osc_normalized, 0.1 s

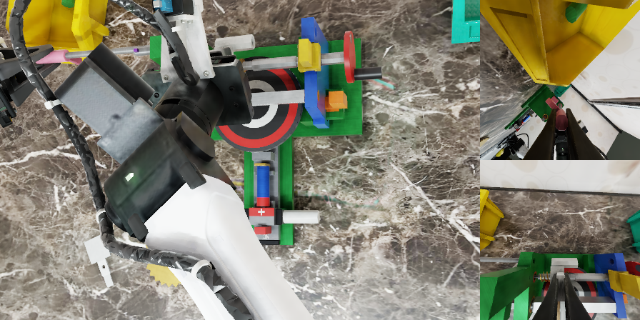R 451 24 133, 66 2 -75, 5 -100 2, 10. L 472 278 105, 50 -73 -47, 70 2 71, 15. Camera 299 -189 692, 7 32 -95, 3 -95 -32

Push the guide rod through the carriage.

[0.000, 0.000, 0.000, 0.000, 0.000, 0.000, 1.00, 0.000, 0.000, 0.000, 0.000, 0.000, 0.000, 1.00]
